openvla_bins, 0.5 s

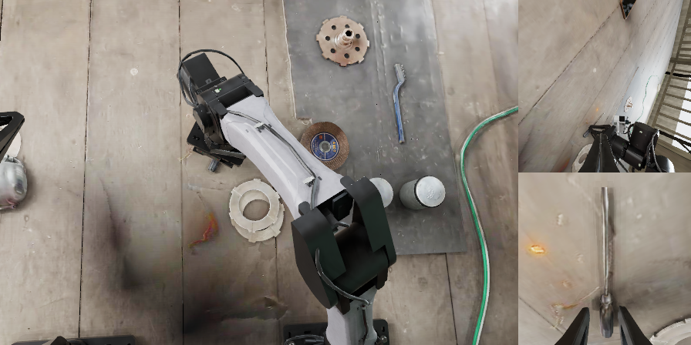R -78 -41 773, -16 21 97, 91 42 6, 30. L -344 -74 561, 35 -55 76, 44 -62 -65, 0. Camera 767, 15 -18 -97

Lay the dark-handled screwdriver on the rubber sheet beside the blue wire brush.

128 129 131 128 128 128 83 128 128 128 128 128 128 0
